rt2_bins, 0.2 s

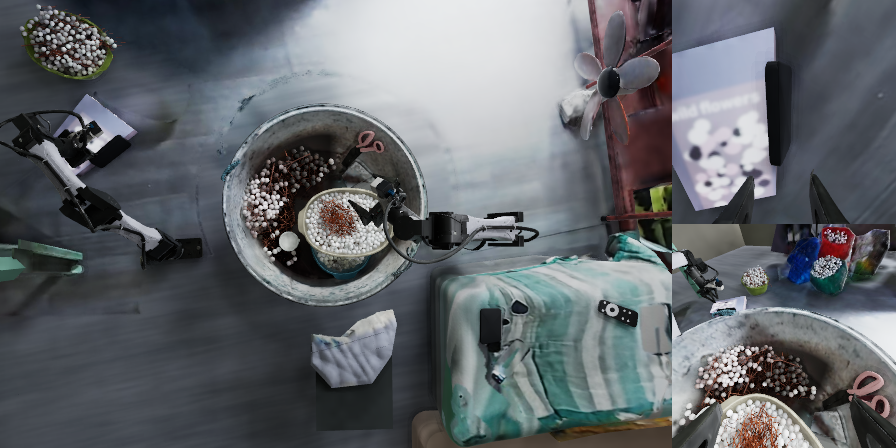R 125 -131 456, 65 67 -37, 67 -73 -14, 89. L 330 704 153, 12 -19 -98, -81 -59 2, 37. Camera 6 -1 1635, 3 -4 -100, -6 -100 4

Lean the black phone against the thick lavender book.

0 128 128 128 128 128 128 6 128 128 128 128 128 128 151
